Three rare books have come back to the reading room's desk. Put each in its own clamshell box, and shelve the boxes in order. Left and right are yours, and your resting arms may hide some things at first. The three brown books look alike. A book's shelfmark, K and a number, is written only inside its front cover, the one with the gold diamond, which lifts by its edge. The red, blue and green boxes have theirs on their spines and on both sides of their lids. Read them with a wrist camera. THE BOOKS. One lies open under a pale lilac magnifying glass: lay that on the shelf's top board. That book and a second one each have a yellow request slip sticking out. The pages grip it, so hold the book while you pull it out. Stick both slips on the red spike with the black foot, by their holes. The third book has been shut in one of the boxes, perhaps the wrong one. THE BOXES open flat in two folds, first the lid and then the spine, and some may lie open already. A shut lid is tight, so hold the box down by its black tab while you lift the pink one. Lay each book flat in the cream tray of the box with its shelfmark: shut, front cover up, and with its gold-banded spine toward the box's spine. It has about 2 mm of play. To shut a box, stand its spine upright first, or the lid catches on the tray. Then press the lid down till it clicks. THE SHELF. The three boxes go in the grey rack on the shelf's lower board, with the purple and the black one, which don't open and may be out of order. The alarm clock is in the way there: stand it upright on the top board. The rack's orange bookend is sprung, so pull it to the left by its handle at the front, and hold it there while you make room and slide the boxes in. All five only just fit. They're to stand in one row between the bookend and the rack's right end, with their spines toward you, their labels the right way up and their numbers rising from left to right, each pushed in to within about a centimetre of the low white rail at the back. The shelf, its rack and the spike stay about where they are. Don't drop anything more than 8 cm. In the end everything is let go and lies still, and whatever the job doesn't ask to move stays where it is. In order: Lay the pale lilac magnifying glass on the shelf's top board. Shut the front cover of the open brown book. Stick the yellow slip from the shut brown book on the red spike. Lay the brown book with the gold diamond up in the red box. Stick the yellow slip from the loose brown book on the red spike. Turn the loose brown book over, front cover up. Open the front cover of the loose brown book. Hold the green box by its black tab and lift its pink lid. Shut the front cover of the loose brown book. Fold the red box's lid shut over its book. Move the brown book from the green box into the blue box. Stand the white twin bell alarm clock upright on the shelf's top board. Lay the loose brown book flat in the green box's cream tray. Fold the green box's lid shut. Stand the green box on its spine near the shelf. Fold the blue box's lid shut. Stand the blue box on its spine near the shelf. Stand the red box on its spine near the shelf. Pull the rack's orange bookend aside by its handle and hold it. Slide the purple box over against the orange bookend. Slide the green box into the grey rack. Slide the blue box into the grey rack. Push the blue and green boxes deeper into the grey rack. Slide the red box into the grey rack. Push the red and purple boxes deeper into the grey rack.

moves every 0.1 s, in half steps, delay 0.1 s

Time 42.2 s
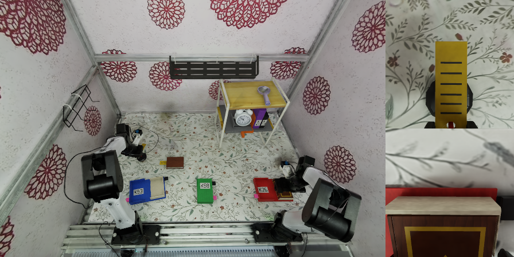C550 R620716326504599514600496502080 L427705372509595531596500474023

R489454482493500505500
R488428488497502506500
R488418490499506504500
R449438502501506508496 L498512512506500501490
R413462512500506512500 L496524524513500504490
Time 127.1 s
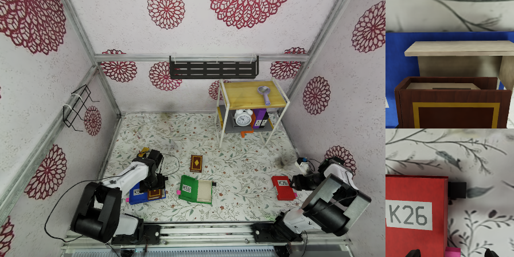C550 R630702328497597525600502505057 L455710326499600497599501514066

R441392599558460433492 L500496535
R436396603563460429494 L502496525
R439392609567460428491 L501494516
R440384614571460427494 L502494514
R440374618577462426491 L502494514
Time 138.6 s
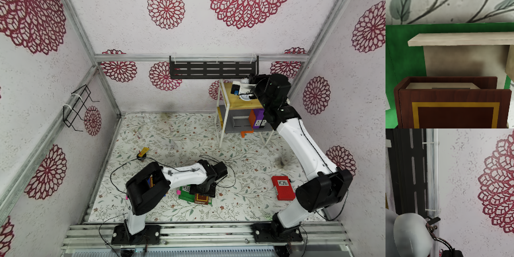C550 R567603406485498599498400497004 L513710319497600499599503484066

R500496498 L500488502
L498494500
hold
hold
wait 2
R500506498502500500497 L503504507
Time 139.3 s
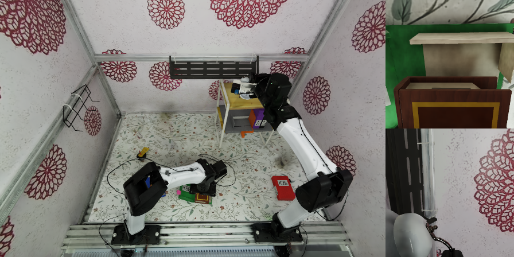C550 R567602406485496599499400496004 L513708319499600499599501485066

R500512498 L512508514
R500520498 L516510523
R500532498 L519514530500502502490
R501538496 L513518533497502504490
R501534494 L509518532497502506490
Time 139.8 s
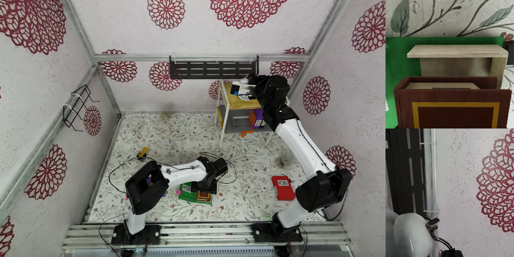C550 R567605407485496599499400496004 L515708322500600499599500486066

R502518490 L506516523
R501518492498500500497 L504514511
R501518494 L502514502
R501518494 L502514500
R501518494496500499514 L504514503
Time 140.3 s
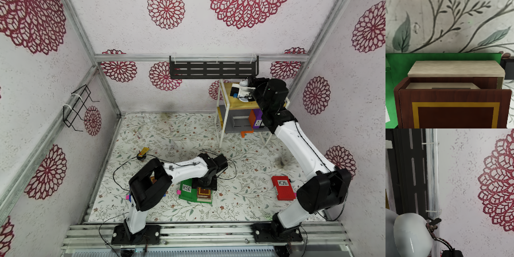C550 R567606406485494599500400494004 L516708325499600499599500487066

R501518494496500499514 L504514503
R501518494494500499511 L504512503
R500524498492500497500 L502508502
R500522500492500497500
R500522502494500497500
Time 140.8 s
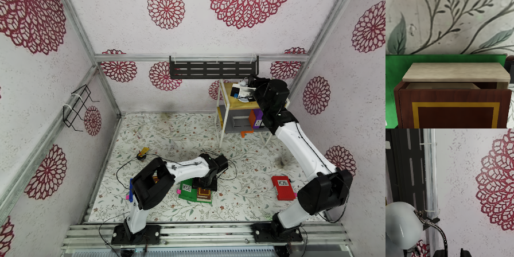C550 R567606405485493599500400493017 L516710325498600498599502485066

R500522502494500497500
R499518504494500497500
R501510482
R505506460496502497500
R506504440
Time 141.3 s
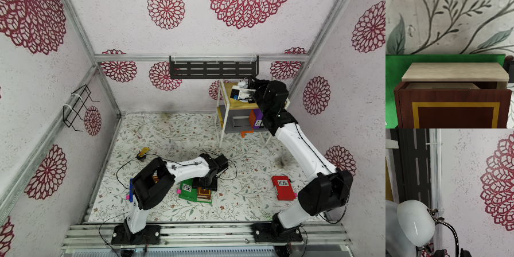C550 R567608404485495599500400495017 L516710325498600498599502485066

R510496431
R506494430
R503498432496502499500
R502502441496502499500
R500504451
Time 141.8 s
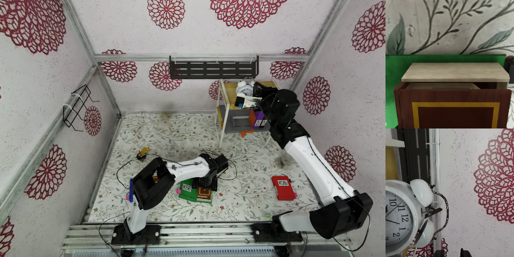C550 R569605389485494599500400494017 L516710325498600498599502485066

R500510474
R501514492
R501518504
R501520508
R501518506
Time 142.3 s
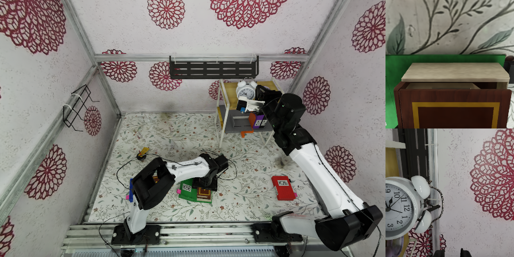C550 R569604384485494599500400494017 L516710325498600498599502485066

R499516506
R499514506
R499510506
R499506506
R499506506
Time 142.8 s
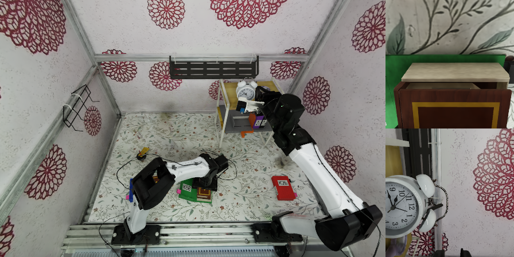C550 R569605384486496599500400496017 L516710325498600498599502485066

R497506506
R497504504
hold
hold
hold
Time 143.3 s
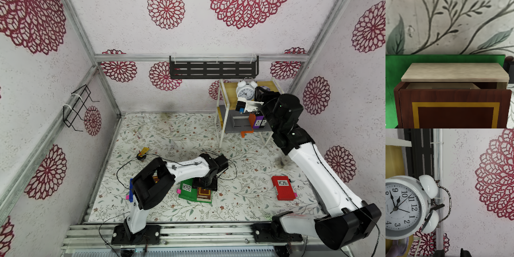C550 R569606384486497599499400496017 L516710326498600498599502485066

L503508507502498498490
L506518513505498497490
L507526517509498495490
L504534515512496498490
L497536508520494499490
L495540505531494499490
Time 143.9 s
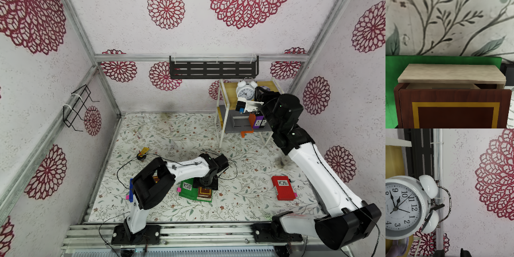C550 R569606384486497599499400496017 L517710327500600500599500486066

L491540503526494502490
L488542498517498507490
L486544498509498510516
L486544498507498509516
L493540495505498509512
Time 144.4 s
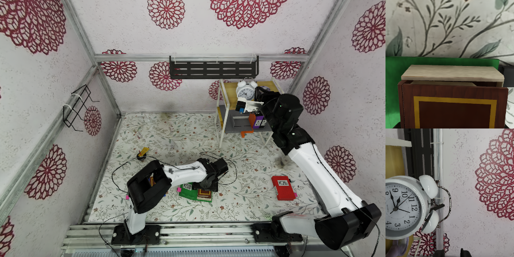C550 R569606384486497599499400496017 L517713327501599510599500487080

L503520492501498506500
L512510490
L520508491
L510506490
L494506485497500506500
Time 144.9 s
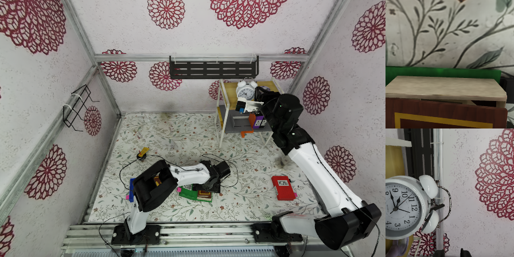C550 R569606384486497599499400496017 L520715327500599512599501487080

L487484484495500507500
L483462481494500509500
L485436483495502507500
L489420484
L474408485499504496494
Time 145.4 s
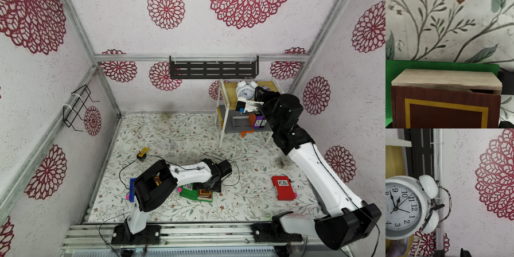C550 R569606384486497599499400496017 L519710327498599511599504487080

L459404489500506488494
L424404491501506480486
L397412495500506474490
L381448494500506474490
L388478493502508474500
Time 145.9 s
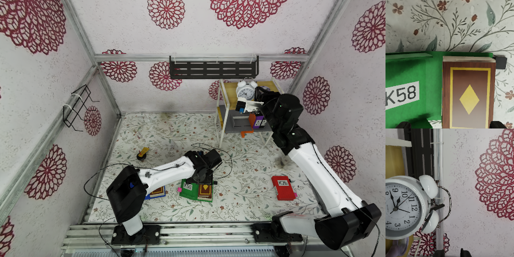C550 R569606384486497599499400496017 L508692329510598515599492488064

L411506489499508480500
L433516489498506486500
L471510491498508488500
L496506489499508492500
L508502489499508492500
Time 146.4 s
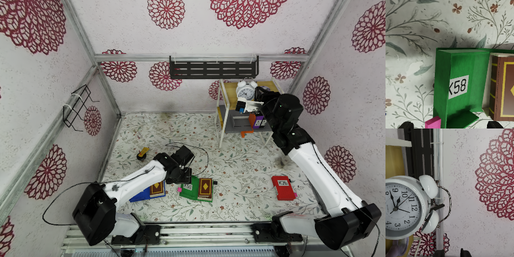C550 R569606384486497599499400496017 L489692329517597516598485491061

L508502489499508494500
L506502489499506494500
L506502487499506496500
L504502489499504496500
L503500494
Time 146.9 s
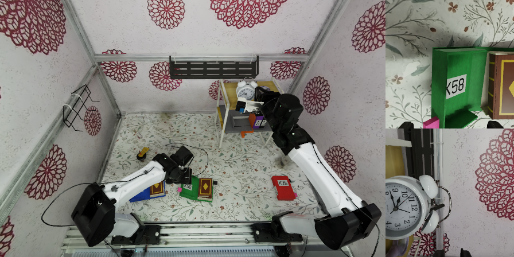C550 R569606384486497599499400496017 L490692328519597516598483489061

L503500496
hold
hold
hold
hold
L523494496500496510513
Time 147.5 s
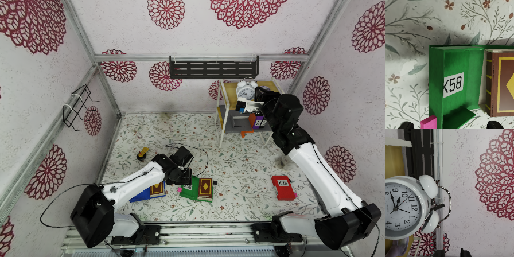C550 R569606384486497599499400496017 L490692328520597515598481488061

L548488494499494520513
L596506498499494528519
L621526506503492533512
L610556507503492529506
L590568507504492525500
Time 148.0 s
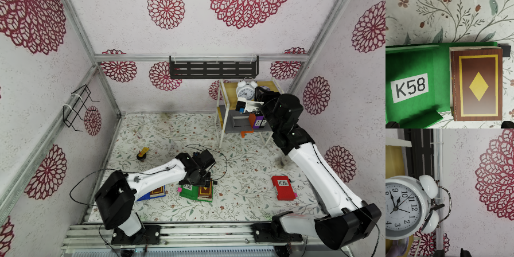C550 R569606384486497599499400496017 L509694326511598514598491482084

L549568512504492515500
L528562517505492509500
L509554516505492505500
L500554512505492505500
L490558509503492507500
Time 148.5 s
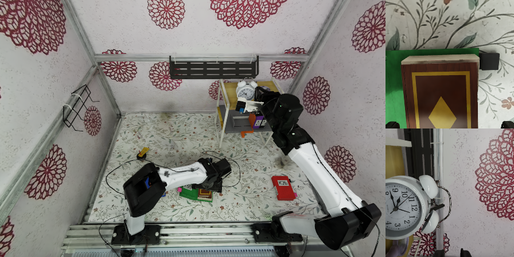C550 R569606384486497599499400497017 L519706325505599514598498482084

L489558506501494508500
L489544506501494508500
L489530506501496508500
L483520507503496509500
L474518508501496508500
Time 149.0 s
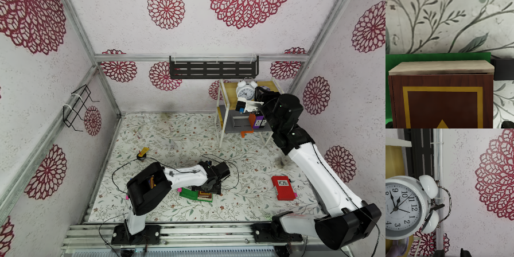C550 R569606384486497599499400497017 L519711325504599514598498482084

L466516506501496508500
L464512508501496508500
L472504511503496507500
L482498511503494505500
L494496509503496505500
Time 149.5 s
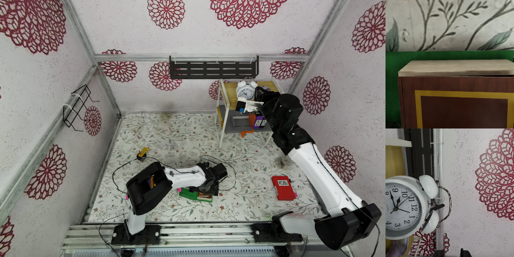C550 R569606384486497599499400497017 L516714325502599513598500482084

L505500509503496505500
L505498509503496505500
L503498509503496505500
L499502508503496505500
L495504507503496507500
L495504507503496507500
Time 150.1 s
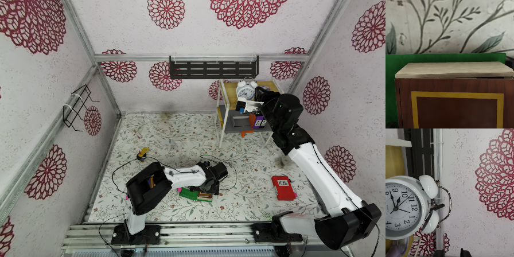C550 R569606384486497599499400496017 L517713325503599513598499482084

L495504507503496507500
L495504505501496506500
L495506503501496504500
L496504501
L496502499
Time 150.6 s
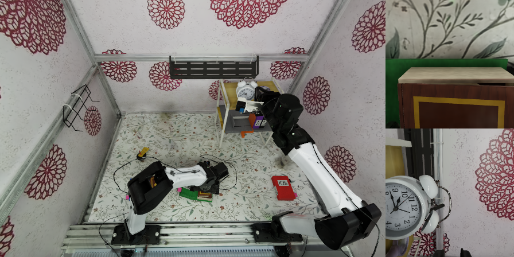C550 R569606384486497599499400497017 L517714326501599515599501484084

hold
hold
hold
hold
L497494491485502504500
L494486485470504507500
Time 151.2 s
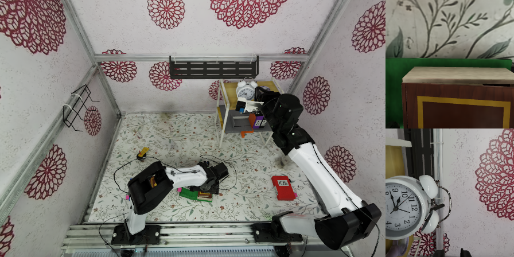C550 R569606384486497599499400496017 L516714326500599514599503485084

L500480490467504505500
L499478496467502503500
L494486497477502502500
L497494495486502500500
L495500491490502500472
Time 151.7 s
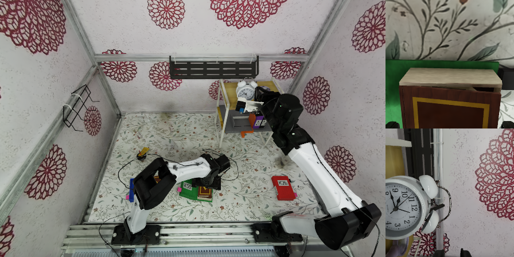C550 R569606384486497599499400496017 L518710328498600502599502485084

L497500493492502499472
L499500496494502499485
L499500496494502499490
L499500496494502499490
L499500496494502499490
L499500496494502499490
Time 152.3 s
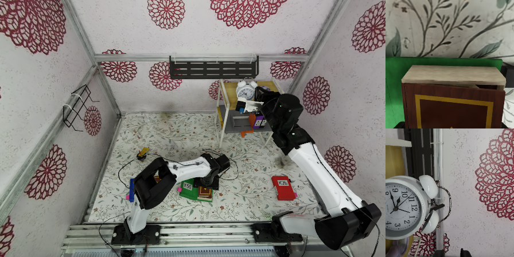C550 R569606384486497599499400496017 L518710327498600501599502485067

L497500495
L491494492
L486488489
L487488492
L487488492
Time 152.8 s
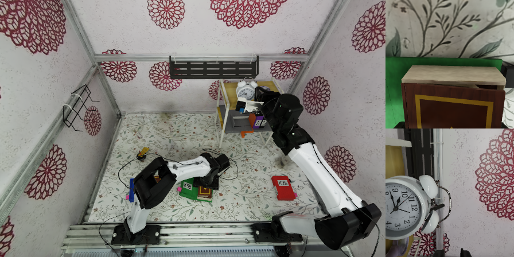C550 R569606384486497599499400496017 L518710327498600500599502484067

L487488492
L487488492
L487488492
L489490492
L493490495
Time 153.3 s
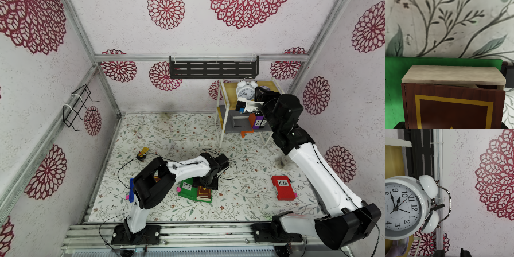C550 R569606384486497599499400496017 L516709326497600498599502484067

L500492500
L505492505505500497490
L507494507505500495490
L507496507505500497490
L507498507
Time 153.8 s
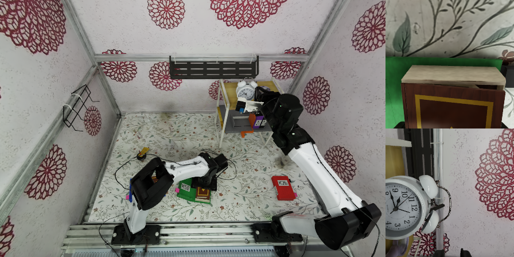C550 R569606384486497599499400496017 L515708325497600497599502484067

L509500508
L507500507
L507500505
L503500505
L504500503
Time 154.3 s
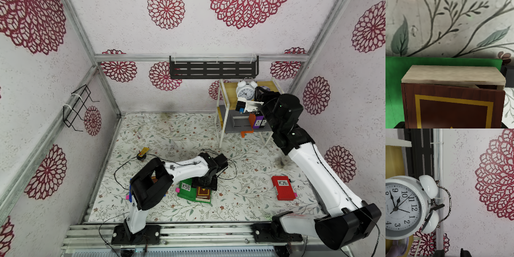C550 R569606384486497599499400496017 L516708326498600498599501484067

hold
hold
hold
hold
L501506506506498501490
L502514511511496504490
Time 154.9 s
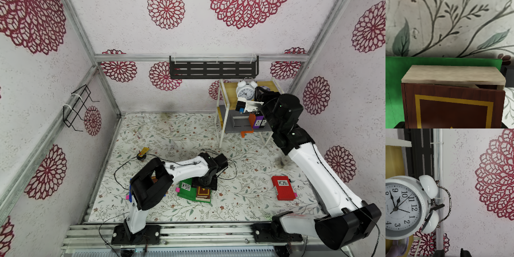C550 R569606384486497599499400496017 L516708326498600499599502484067

L501516508519496505490
L498520502523496506490
L489526494521498510490
L485526493518498511490
L483534493514500515490
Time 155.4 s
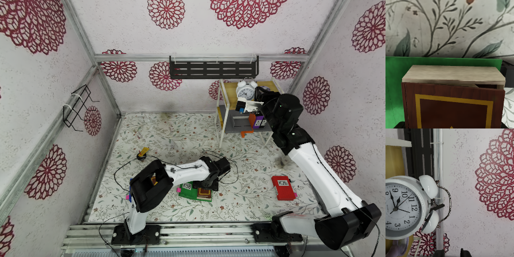C550 R569606384486497599499400496017 L517709327497599510599504486067

L479544490511500518490
L479546490506500515490
L480546488502502514490
L483534491498500510490
L485528493499500508490
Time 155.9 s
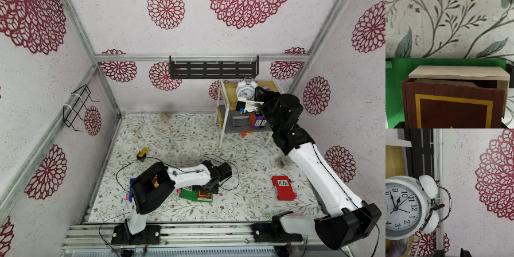C550 R569606384486497599499400496017 L517711326494598516599508486067

L485526493498500510516
L483526493498500510516
L485526493498502510512
L485526491496502510500
L485524491497502508500
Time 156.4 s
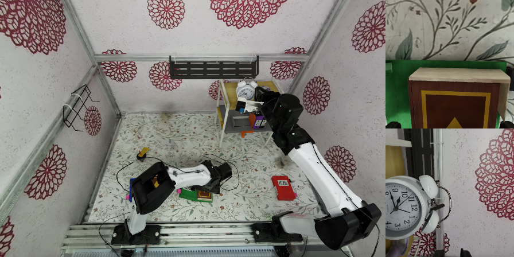C550 R569606384486497599499400496017 L516712326493598517599509486082

L487518494497500506500
L492508497
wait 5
L515500496497500493500
L531500495496500485500
L539500495495500479500
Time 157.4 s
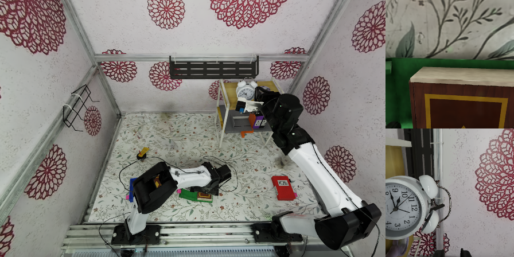C550 R569606384486497599499400496017 L515714325491598516598511486082

L541496495496500477500
L526496492496498485500
L512494492495498493500
L502470490
L496446489496500499500
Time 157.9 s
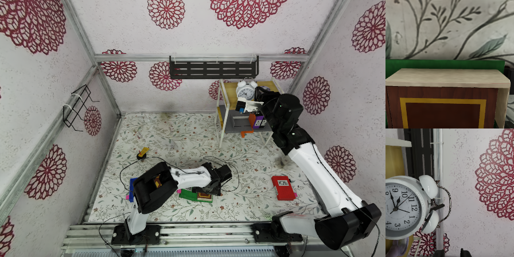C550 R569606384486497599499400496017 L518715325497599515599505486082

L499422492
L507396495497502493500
L496384501499504484491
L477386502500506478492
L436394505501506470486
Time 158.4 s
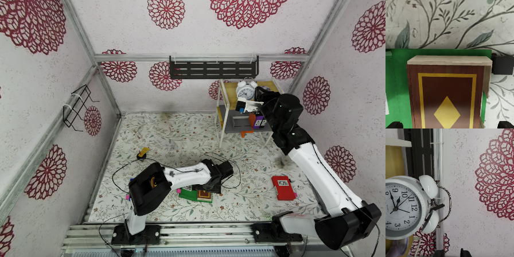C550 R569606384486497599499400496017 L517702324499599514599503485074

L405406512502506466490
L390442512502506466491
L404468516504508464500
L428494508503506472500
L448502507504504478500
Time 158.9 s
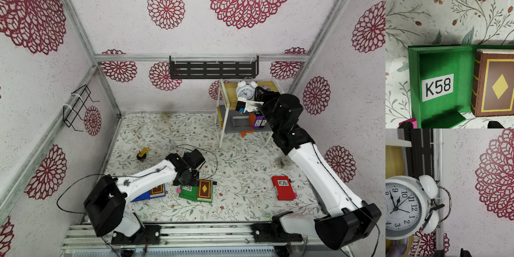C550 R569606384486497599499400496017 L492695326512598514599489490062

L485492508505506483500
L507484509507508485500
L518476511507508485500
L517478509506506487500
L515478509506504487500
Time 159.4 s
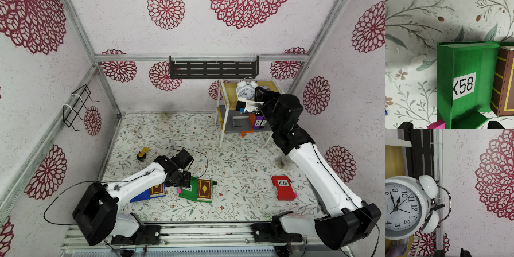C550 R569606384486497599499400496017 L488696326515598513598486488062

L515478509506502487500
L513480508506502489500
L509486506505502493500
L506492503
L502496502
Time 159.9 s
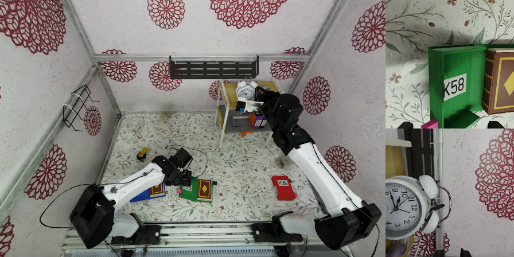C550 R569606384486497599499400496017 L489694327520597515597482487062

hold
hold
L513502506501506472500
L527506511499512443500
L514520511500512427500
L512528510501510423500
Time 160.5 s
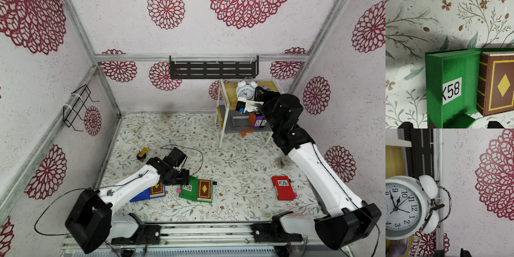C550 R569606384486497599499400496017 L488696328533593515594468487062

L519540507499506443500
L529546507500502464500
L541532499499500492500
L538524490496496511500
L539498488497494530500
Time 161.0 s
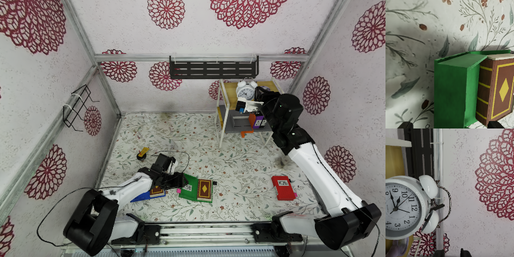C550 R569606384486497599499400496017 L488706328554583513584447489062

L533478495499490544500
L534464504503488553500
L529466499502488559500
L528482493501488563500
L528492491501486565500
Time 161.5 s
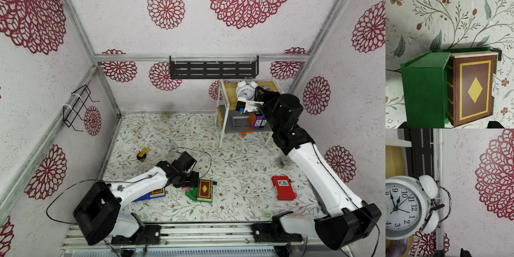C550 R569606384486497599499400496017 L504696327533593515594470484062

L535498488501488557500
L540502489501488545500
L544508491501488533500
L550512492500490522500
L554524493502492514500
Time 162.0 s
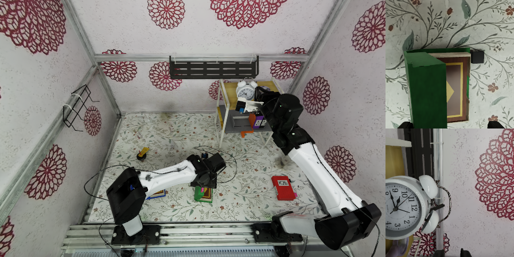C550 R569606384486497599499400496017 L519694325513598517598490484062

L558534494501492506500
L552548495501492504500
L551558498502494502500
L540562501504494503500
L532562503504496503500
